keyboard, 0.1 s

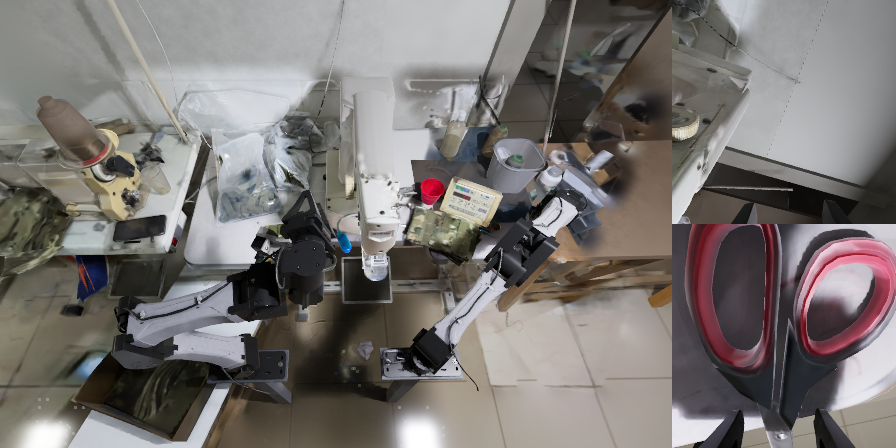R 556 968 519, 0 100 1, 94 0 -33, 46. L -62 540 398, 1 1 100, -35 -94 1, 41. Camera 985, -2 84 54, 100 3 0

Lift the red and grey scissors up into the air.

R> f2
